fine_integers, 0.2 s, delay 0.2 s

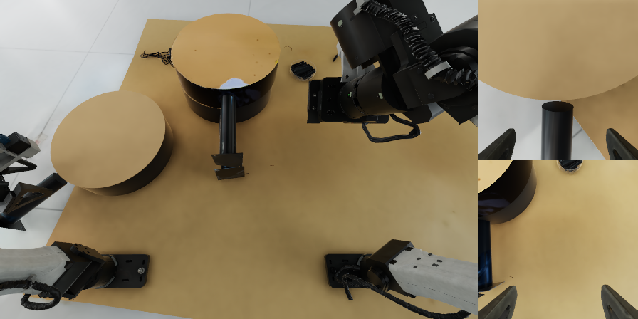R 288 -187 243, 51 -1 -86, -2 -100 1, 80. L 198 474 97, 30 -32 -90, -72 -70 1, 88. Camera 31 -14 572, 41 1 -91, 0 -100 -1
28845,-18742,24251,30173,-278,8361,7974,19845,47428,9724,26687,-11245,6088,8752

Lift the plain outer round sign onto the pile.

28845,-18742,24251,30173,-278,8362,7998,20260,47390,4754,26505,-11666,6004,7450
